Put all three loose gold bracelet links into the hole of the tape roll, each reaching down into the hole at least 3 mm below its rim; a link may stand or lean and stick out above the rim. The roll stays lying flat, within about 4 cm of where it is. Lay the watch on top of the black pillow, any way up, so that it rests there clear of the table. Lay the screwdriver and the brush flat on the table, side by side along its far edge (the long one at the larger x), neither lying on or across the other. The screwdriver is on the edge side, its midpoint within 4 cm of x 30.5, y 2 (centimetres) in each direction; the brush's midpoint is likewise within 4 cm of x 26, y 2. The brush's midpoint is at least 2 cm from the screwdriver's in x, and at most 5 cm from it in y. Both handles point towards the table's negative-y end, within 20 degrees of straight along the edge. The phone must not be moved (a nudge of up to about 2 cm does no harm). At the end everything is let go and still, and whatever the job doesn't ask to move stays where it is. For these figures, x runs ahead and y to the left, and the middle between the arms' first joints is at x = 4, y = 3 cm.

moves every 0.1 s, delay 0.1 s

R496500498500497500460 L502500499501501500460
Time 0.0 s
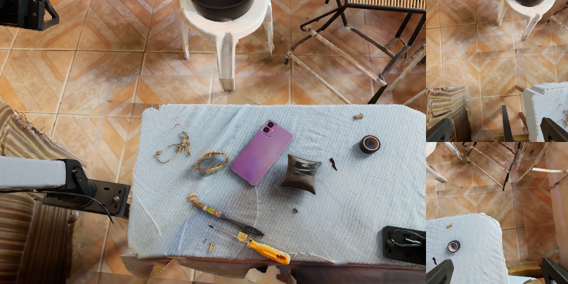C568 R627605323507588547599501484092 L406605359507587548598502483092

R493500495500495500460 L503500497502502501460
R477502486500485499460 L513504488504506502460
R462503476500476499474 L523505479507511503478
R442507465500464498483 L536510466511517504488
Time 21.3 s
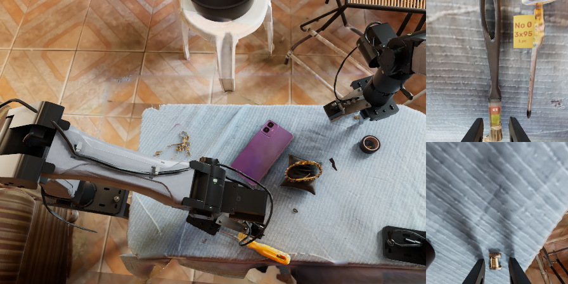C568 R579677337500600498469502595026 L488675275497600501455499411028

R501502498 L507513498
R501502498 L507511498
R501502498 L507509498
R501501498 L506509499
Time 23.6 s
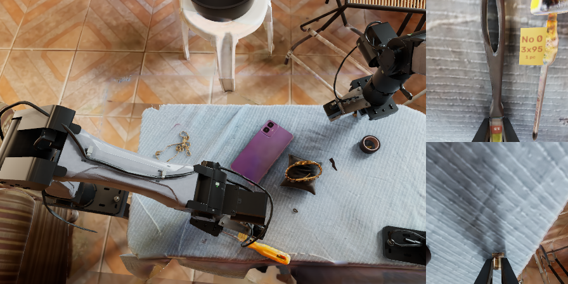C568 R578677337500600499470501595010 L490679274499600500456500410013

R503497492497499499500 L496495501500500502490
R502473494500500500500 L499471501500500499490
R501449496503500501500 L501447501500500496490
R501444492504505501500 L506443502499499493490
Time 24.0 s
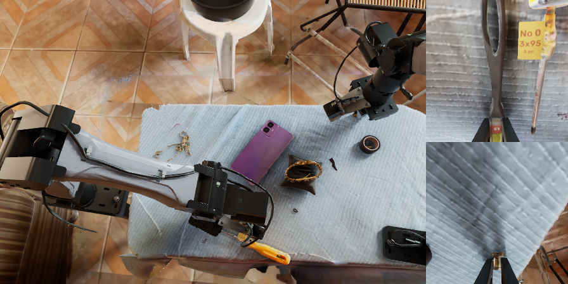C568 R579677336500600498470502595010 L489677275497600501456499410013

R499442492508509502500 L507445504499499491490
R501459475506516502500 L506461518499495493490
R503477458503521502500 L506475531500492495490
R504489449500520501500 L511482556500485496490
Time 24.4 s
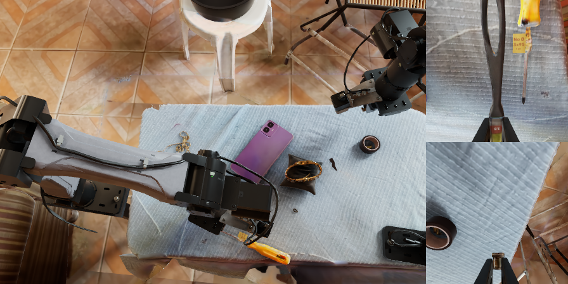C568 R579665335499600504478496597010 L492666274501600500456500410013

R502492453500518501500 L515483572500481495490
R500497472501512501500 L520483582501479495490
R500503484500507500500 L519488584501478497490
R499511492499503500500 L517492583501479499490
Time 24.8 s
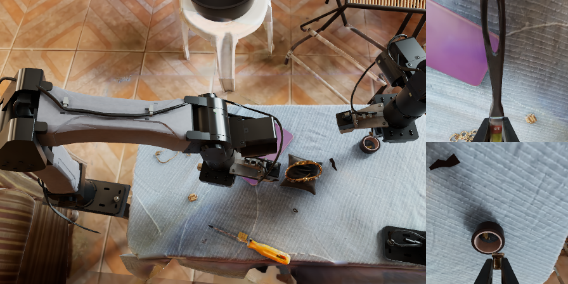C568 R581666318500600500496500600010 L496662299504600501481501402013

R498515497500501500500 L516492583500479499490
R497512501501499500500 L514498573500482499490
R496508503501499500500 L512504562500484500490
R495500506503499501500 L505522538499490503490
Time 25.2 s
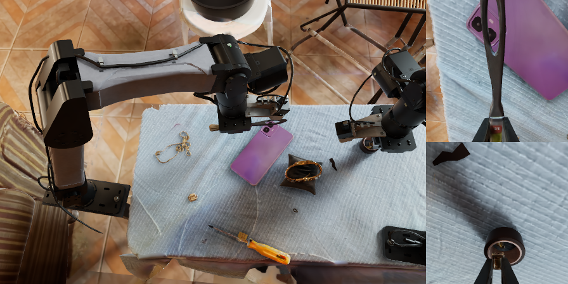C568 R582672314501600495499505600010 L503663326504600502506501400013

R495497506503499501500 L502535522498494505490
R495497505503498501500 L498530510498497504490
R495496505503498501500 L499519507
R495496505503498501500 L502505508501498498490
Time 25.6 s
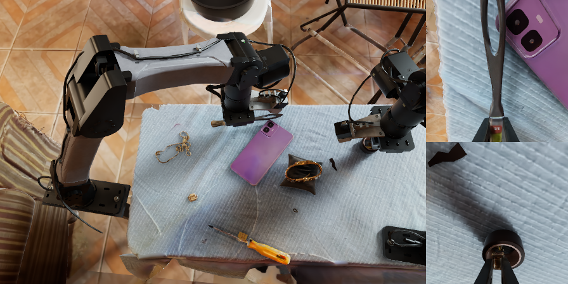C568 R582672315501600495499505600010 L502673331496600498511499401013

R495496505503498501500 L502500508502498497490
R496497505503499501500 L501499508502498497490
R498497504 L501500508502498497490
R498497504 L501500508502498497490
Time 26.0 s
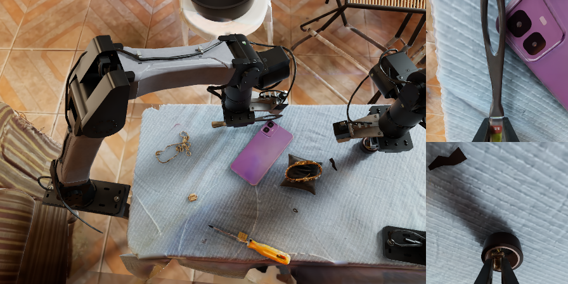C568 R582672315501600496498504600010 L503674331496600498511499401013

R499497503 L500500508501498498490
R499497502 L500499506
R500497502 L500498504
R500497502 L500498502
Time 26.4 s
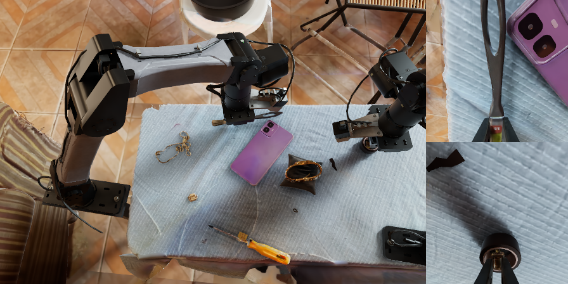C568 R581672316501600497498503600010 L503675333497600499513499401013

R500497502
R500497502 L500498500
R500497502 L500497500
R500497501 L500497500
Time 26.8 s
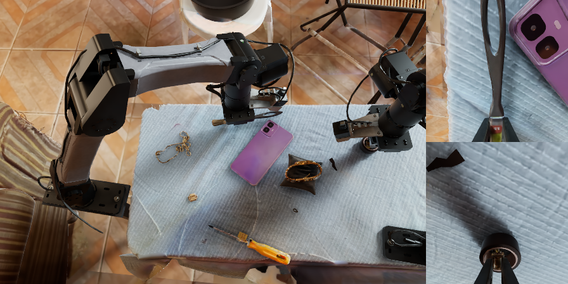C568 R581672316501600497498503600010 L503675333497600499513499401013

R500498501 L500497500
L500497500
L500497500
L500497500
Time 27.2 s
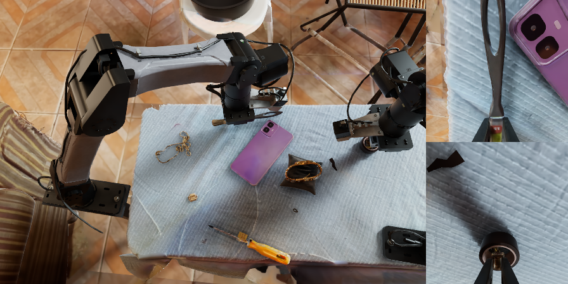C568 R581672316500600498498502600010 L503675333497600499513499401013

L500497500
L500497500
L500498500
L500498500
L500498500
L500498500
L500498500
L500498500
R500500500499500499526 L501500501501501499490
R500500499499500499526 L501503501501502499490
R501495497499500499517 L501506502501503499490
R503491493 L502509503501504499490
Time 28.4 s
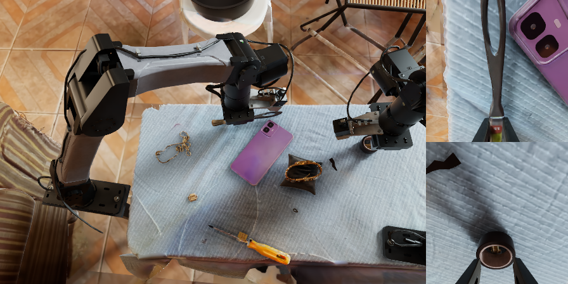C568 R581671317500600499498501600035 L502675333497600499513499401013

R502467493500501500500 L502509503501503499490
R501444493502502501500 L502509503
R494447488503505501500 L501508503
R488464477500508501500 L501507503
